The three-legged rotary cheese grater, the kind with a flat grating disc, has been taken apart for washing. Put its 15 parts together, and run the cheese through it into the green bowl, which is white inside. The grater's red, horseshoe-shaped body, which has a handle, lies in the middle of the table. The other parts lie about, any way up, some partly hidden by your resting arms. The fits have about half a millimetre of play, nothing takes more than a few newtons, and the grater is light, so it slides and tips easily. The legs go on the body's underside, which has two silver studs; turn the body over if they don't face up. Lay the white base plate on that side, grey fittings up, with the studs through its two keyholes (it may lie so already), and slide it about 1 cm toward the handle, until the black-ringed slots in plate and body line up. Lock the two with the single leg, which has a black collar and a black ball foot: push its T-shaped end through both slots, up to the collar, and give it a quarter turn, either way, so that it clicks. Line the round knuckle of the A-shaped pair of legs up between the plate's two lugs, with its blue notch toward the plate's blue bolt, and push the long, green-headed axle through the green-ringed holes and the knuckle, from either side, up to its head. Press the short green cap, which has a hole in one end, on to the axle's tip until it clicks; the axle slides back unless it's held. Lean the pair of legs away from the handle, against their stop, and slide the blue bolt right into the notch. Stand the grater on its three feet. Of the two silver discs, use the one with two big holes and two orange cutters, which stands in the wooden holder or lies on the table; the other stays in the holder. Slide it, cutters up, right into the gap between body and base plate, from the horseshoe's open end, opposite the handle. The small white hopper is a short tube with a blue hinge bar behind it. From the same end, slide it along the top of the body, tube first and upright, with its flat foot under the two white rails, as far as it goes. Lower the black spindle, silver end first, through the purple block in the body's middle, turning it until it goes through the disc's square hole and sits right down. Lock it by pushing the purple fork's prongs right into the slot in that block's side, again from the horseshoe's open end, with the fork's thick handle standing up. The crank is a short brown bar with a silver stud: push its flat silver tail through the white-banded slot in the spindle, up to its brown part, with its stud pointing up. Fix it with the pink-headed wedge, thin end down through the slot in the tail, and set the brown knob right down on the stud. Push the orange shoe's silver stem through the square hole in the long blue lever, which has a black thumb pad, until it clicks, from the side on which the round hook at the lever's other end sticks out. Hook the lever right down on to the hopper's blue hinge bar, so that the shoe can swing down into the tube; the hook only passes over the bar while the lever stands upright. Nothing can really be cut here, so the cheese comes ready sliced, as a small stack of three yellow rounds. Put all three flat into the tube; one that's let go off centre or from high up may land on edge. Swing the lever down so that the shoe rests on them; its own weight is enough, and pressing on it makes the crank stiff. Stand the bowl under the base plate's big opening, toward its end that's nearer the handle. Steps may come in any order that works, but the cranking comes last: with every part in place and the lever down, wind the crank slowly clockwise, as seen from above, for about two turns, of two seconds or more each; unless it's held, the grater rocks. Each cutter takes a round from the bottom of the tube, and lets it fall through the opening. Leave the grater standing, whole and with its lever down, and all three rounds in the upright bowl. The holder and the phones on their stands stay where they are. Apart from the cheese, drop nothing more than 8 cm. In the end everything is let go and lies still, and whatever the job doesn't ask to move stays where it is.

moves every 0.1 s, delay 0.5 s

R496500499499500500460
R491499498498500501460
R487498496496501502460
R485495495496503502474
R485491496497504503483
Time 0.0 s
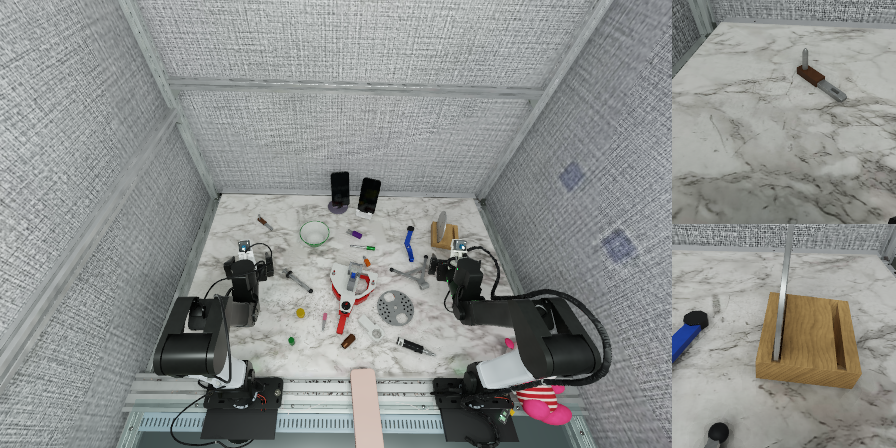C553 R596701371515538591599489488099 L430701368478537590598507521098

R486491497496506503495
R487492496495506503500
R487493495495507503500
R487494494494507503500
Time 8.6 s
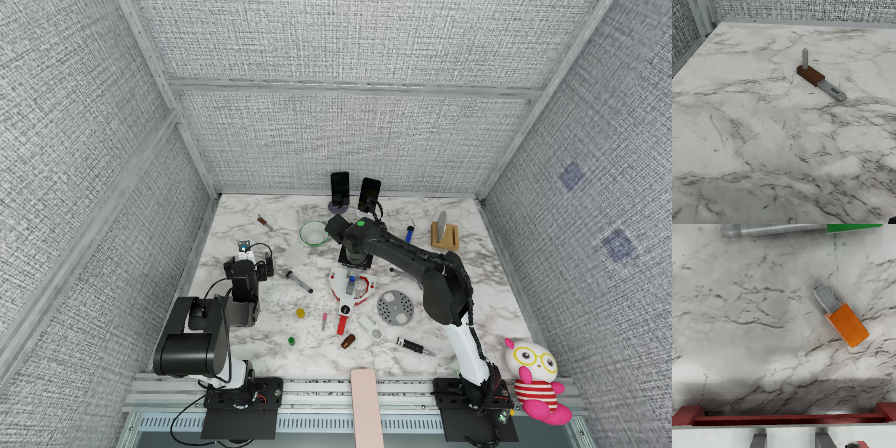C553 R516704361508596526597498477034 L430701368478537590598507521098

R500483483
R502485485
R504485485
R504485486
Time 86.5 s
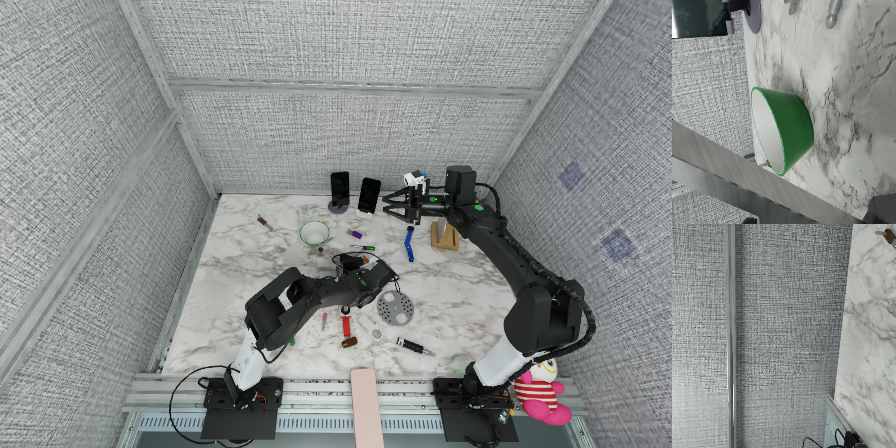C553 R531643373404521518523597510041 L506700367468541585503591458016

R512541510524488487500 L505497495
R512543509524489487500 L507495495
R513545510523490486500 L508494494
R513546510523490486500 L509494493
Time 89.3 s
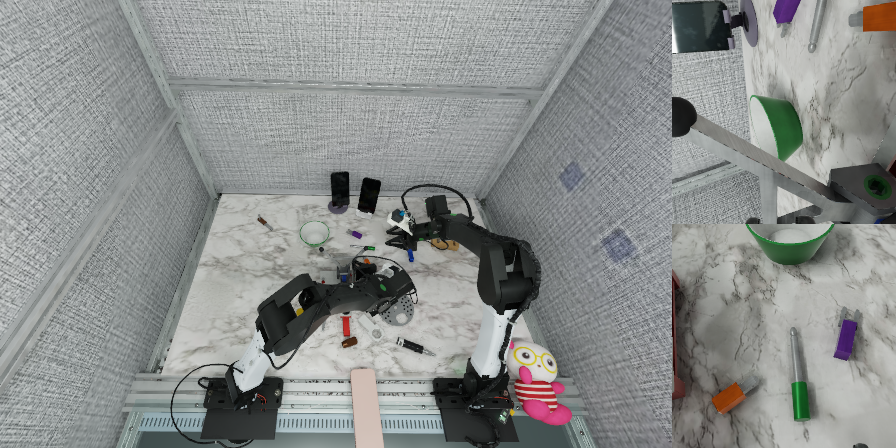C553 R544699386420558518521498598041 L515697360468542585503590457016

R506515499495502499500 L500498500
R504509499497502499500 L500498500
R501503500 L500498500
L500498500
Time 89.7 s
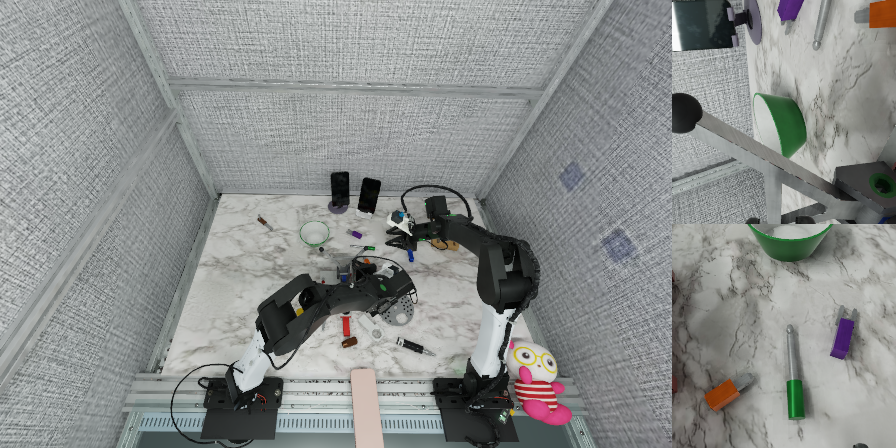C553 R544700386421558518520497598041 L515696360468541585503590458016

hold
hold
hold
hold
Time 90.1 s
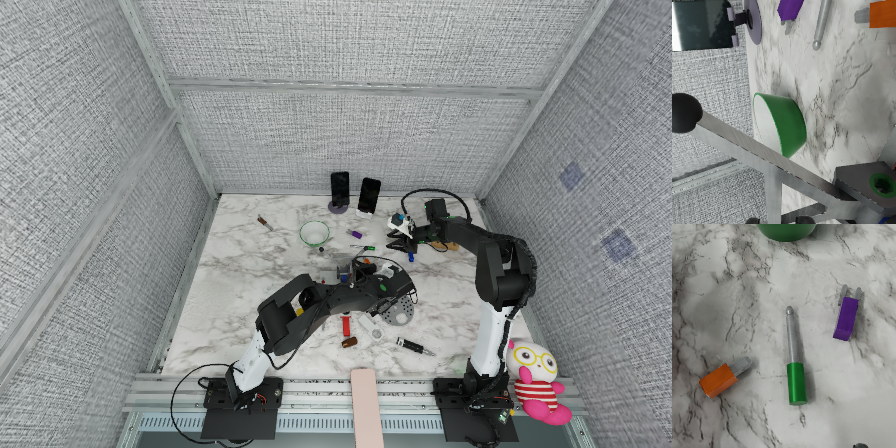C553 R546704386422560518522499598041 L515696360468541585503590458016

hold
R499498500
R499498500
R499498500
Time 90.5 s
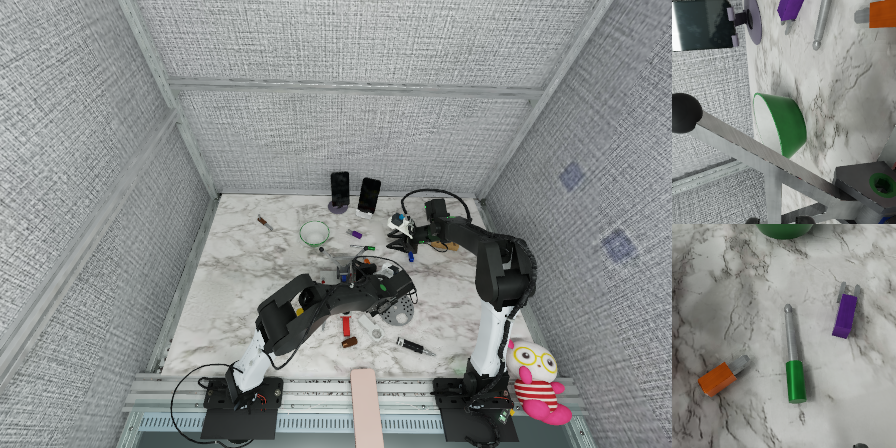C553 R546704386422560518523500597041 L515696360468541585503590457016

hold
R492506502500498501500
R485514503500496501500
R479524507500494501500
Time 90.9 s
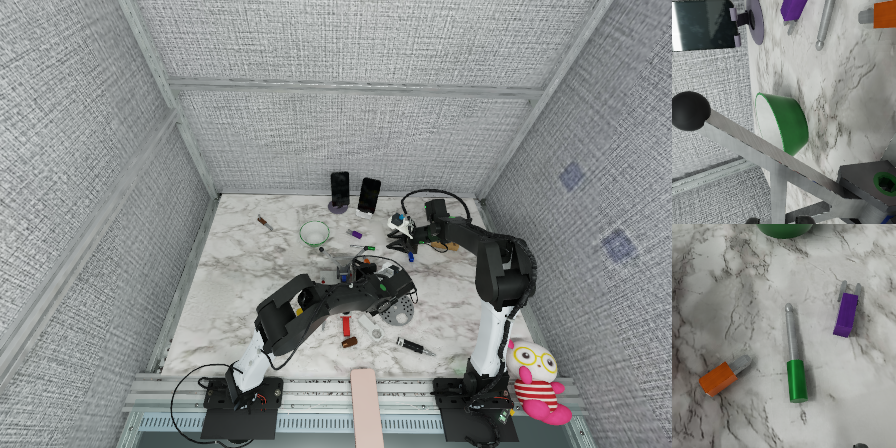C553 R546704386422560518523501597041 L515696360468541585503591458016

R476528509500493501500
R481520511501494501500
R485513510503496501500
R487508510504497501500
R488509509504497501500
R489508507503498501500
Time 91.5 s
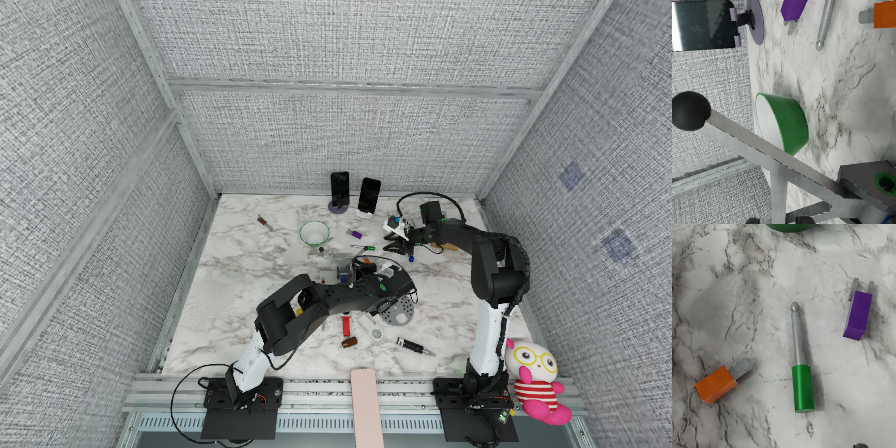C553 R541711386422561514519503598041 L515696360468541585503591458016

R490508506
R492506506
R492508506
R492510505
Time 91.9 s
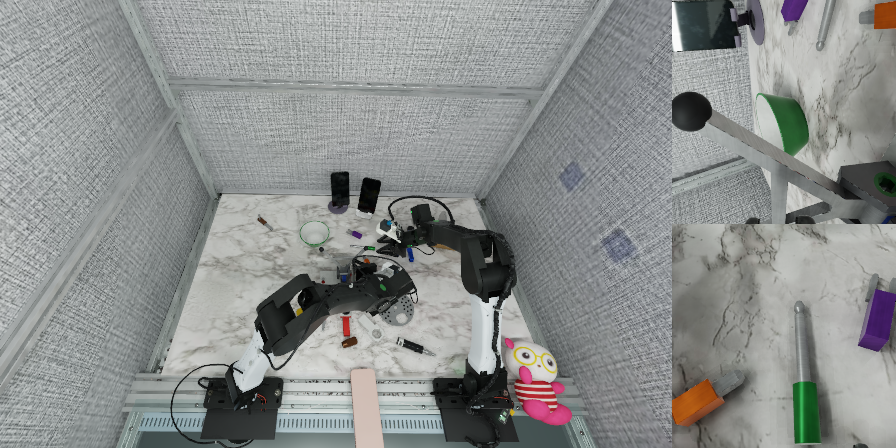C553 R538716388421561512516502599041 L515696360468541586504591458016

R493511504
R493509504
R495506505
R497504504
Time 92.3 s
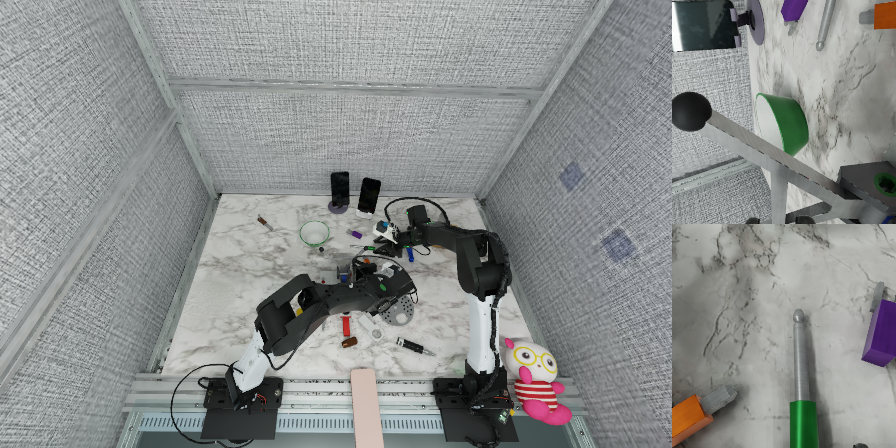C553 R535718388421560512515500599041 L515696360468541585503591458016

R498503504
R498503503
R498503503
R498503503
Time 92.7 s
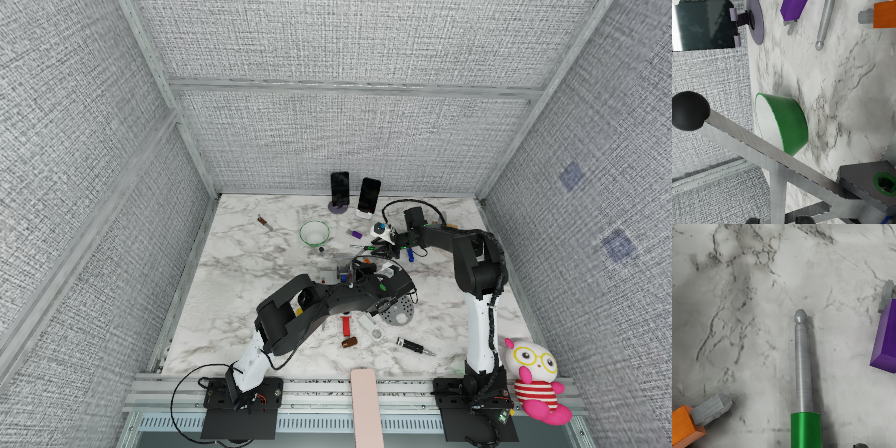C553 R534720389421560512515500599041 L515696360468541585503591458016

R499502503
R499500503
R499499502
hold
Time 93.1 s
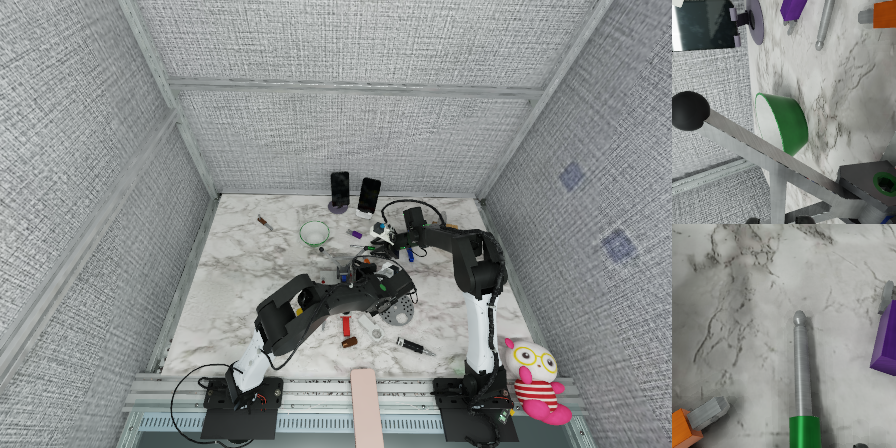C553 R534720389421560512515500599041 L515696360468541585503591458016

hold
hold
hold
hold
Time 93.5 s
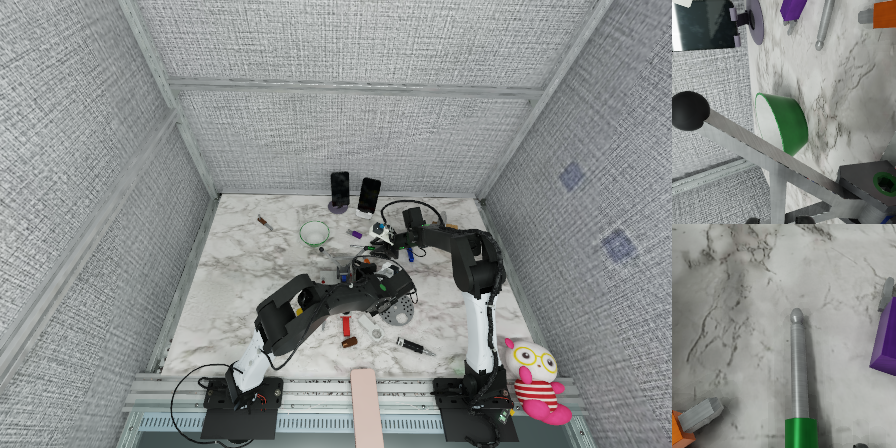C553 R533721389421560512515500599041 L515696360468541585503591458016

R501500500500500500460
R500500500500500500460
R500500500500500500482
R500500500500500500488
R500500500500500500488
R500500500500500500488
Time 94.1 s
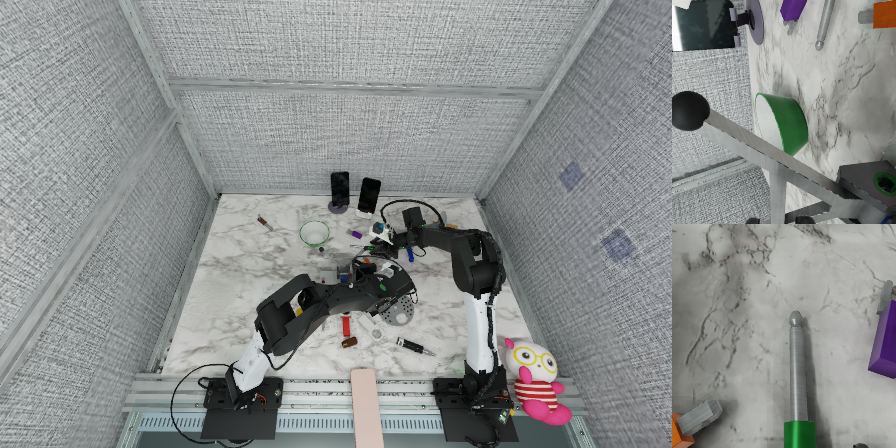C553 R533721389421560512515500599019 L515696360468541585503591458016

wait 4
R501492500 L502500498500500500528
R501485500 L504500497500500500528
R501475500 L506500494500500500515
R501466499 L508500492
R501468499 L510500492
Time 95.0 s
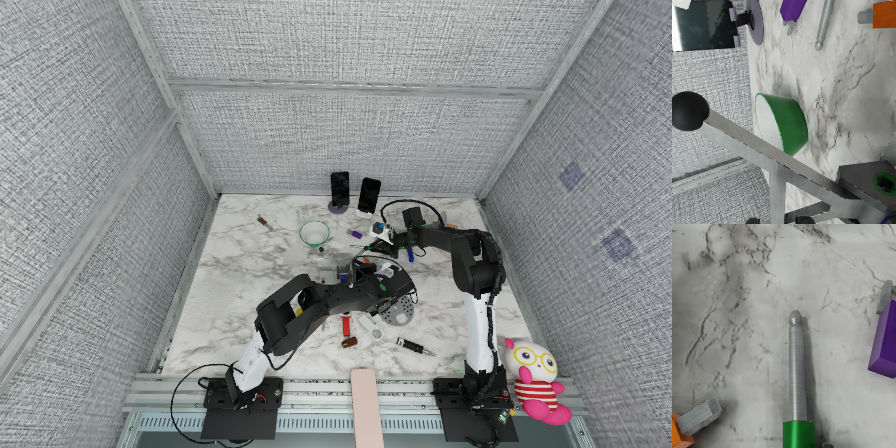C553 R533721389421560512515500599013 L515696360468541585503591458016

R501471499 L511500493
R501476500 L511502494500499501500
R501481499 L510506494
R501481500 L510508494498499503500
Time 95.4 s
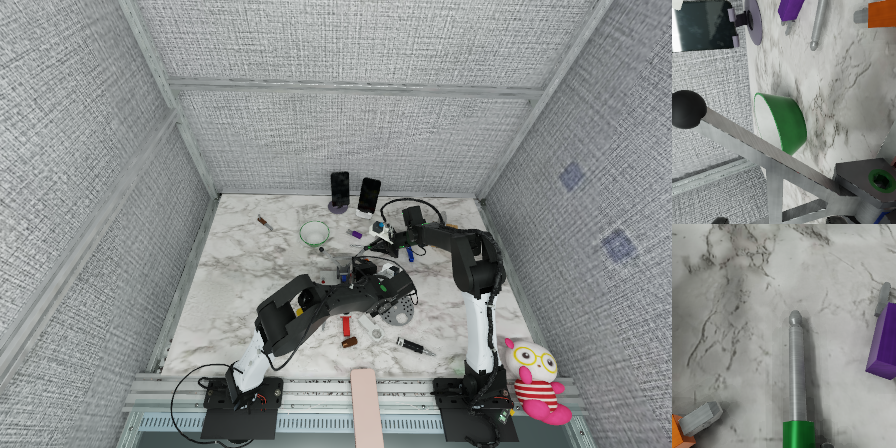C553 R533720390421560511515502599013 L515696359469541585503590457043

R500482501 L510509494497499504500
R500488501 L509508494496499504500
R500495500 L509509492495499504500
L506511489493500504500
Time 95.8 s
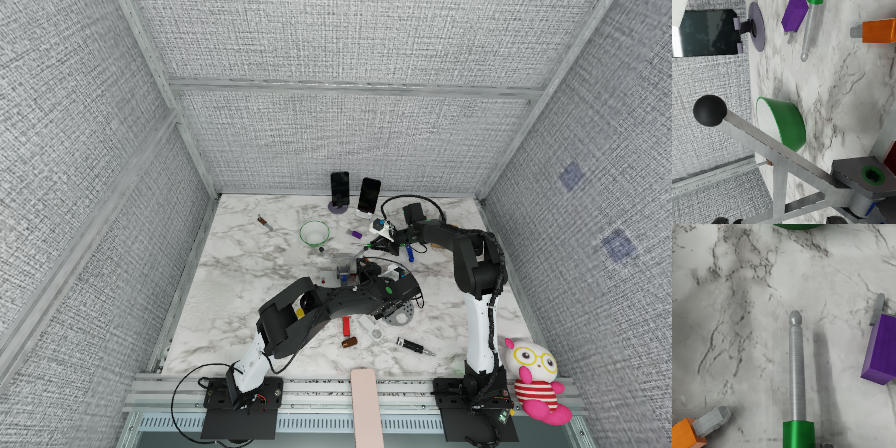C553 R533717389421561511515503599014 L519694357470542586505590458043

R500502499 L505512487492500505500
R500502500 L504512485490501505500
L503512484490500506500
L501513482489500506500
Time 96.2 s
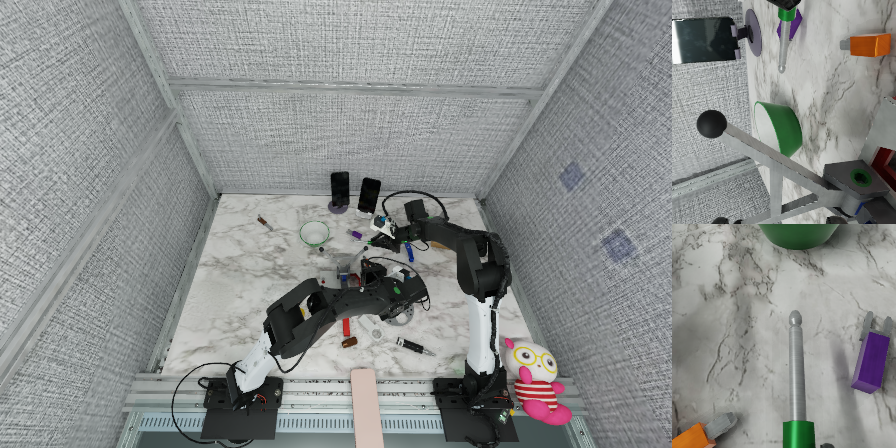C553 R533712390421560512515500599014 L522694355470543585504589456043

L500514481488500506500
L497514479487501507500
L497513478486501507500
L496513475486500507500
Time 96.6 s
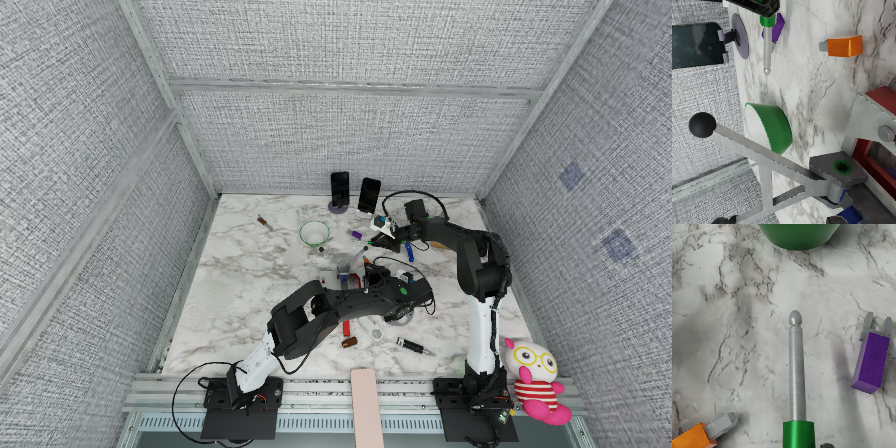C553 R533712389421560512515500599014 L524694352470549582502586449043

L496511474486500506500
L493511470485500506500
L490512466484500507500
L488509463483500506500
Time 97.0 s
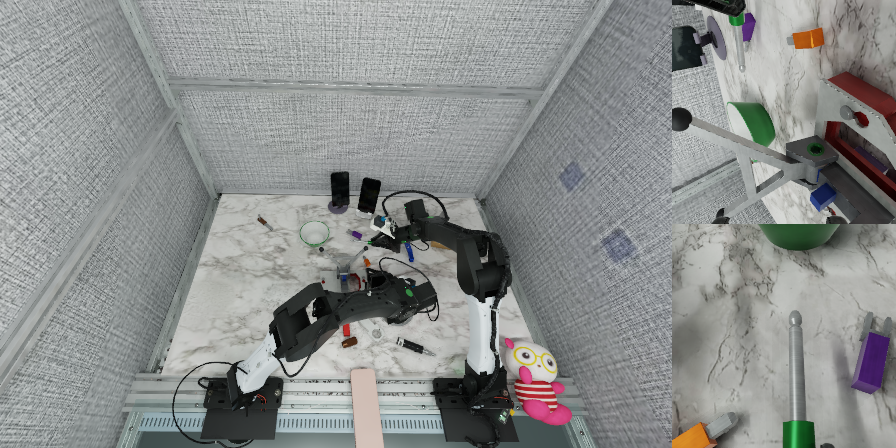C553 R533712389421560512515500599014 L525695346470557577499580440043

L487506461483499506500
L485503459483499506500
L482501457483498505500
L478499457483498505500
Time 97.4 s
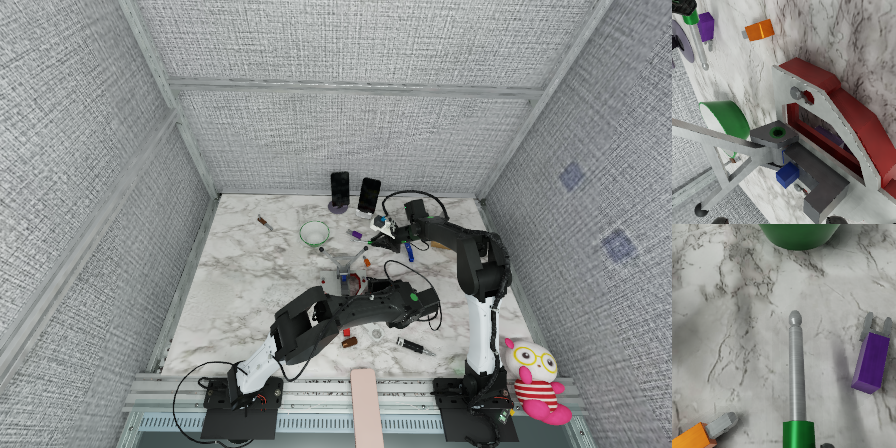C553 R533712389421560512515500599014 L525698339470566569496571430043

L473500458482498505500
L469501461482498506500
L468502463481498506500
L467502463481497507500
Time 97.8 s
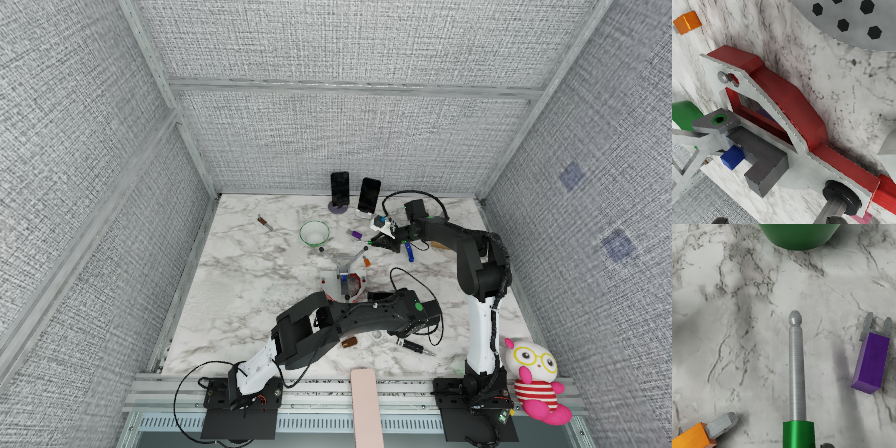C553 R533712389421560512515500599014 L524700328468575558493559420043

L467503463480498507500
L465503460478498507500
L463503458477498507500
L459502459476498507500
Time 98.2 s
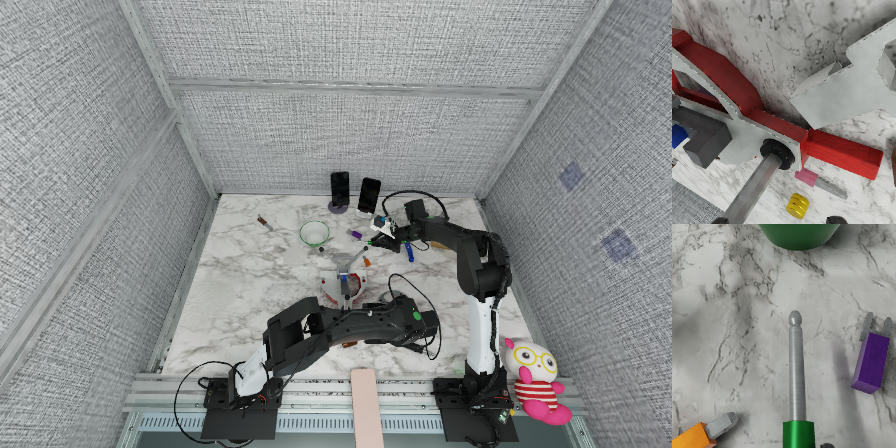C553 R533712389421560512515500599014 L518701316468583545493546411043

L456502461476498507500
L466500471482498507500
L464499476485499506500
L460500479486499505500
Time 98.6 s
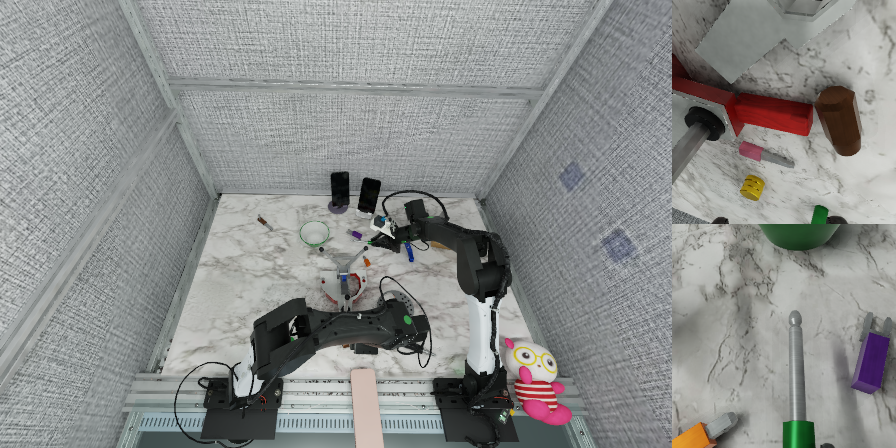C553 R533712389421560512515500599014 L510702306466590529495529404043

L450501480486498506500
L451499489489499504500
L453499497493500504500
L455499502495501504500
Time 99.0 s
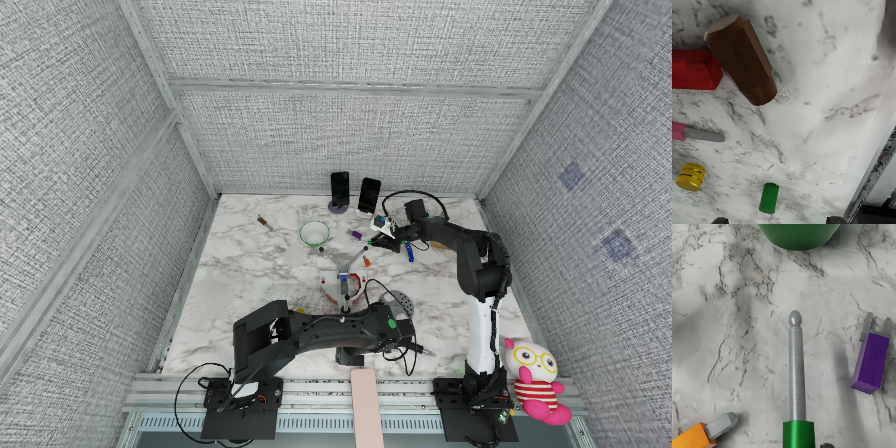C553 R533712390421560512515500599014 L502703297465593513496512401043

L467499502496501504500
L477499509497502504500
L483500514497503505500
L483500518498503506500
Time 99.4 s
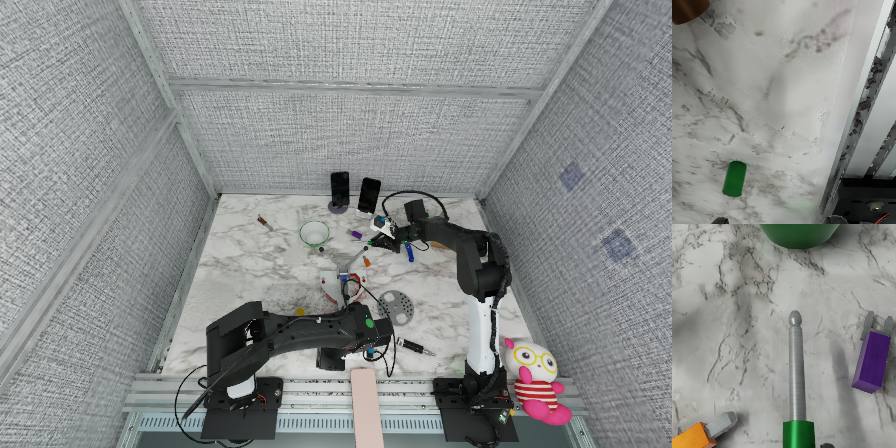C553 R533712389421560512515500599014 L487703294464593504498504400043

L483500516498503506500
L485499512498503506500
L486499509498503506500
L487499507498503505500
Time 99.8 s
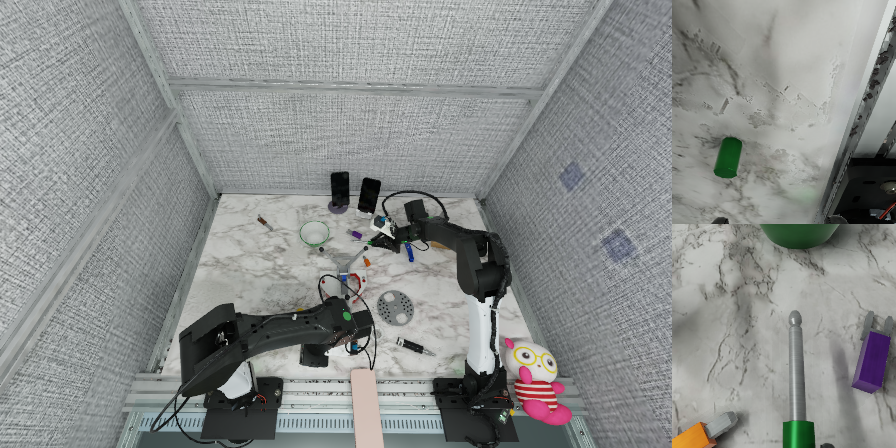C553 R533712389421560512515500599014 L480703296465594502499502400043

L487499507498503505500
L487499507498502505500
L487499507498502505500
L488499504498502505500
